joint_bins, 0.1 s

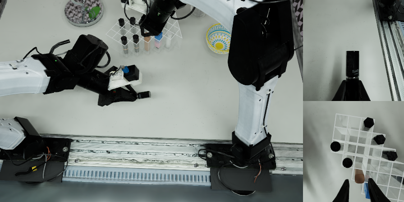R joints 33 116 99 -53 -14 -32, 368 -13 112, 14 36 -92, 93 -38 0, 32. L joints -45 75 33 -10 34 31, 151 23 79, -4 -75 -66, -100 -1 7, 19. Camera -118 -41 699, 38 1 -92, 4 -100 1

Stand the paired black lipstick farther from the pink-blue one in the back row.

126 123 127 127 123 126 102 132 131 129 134 133 126 16
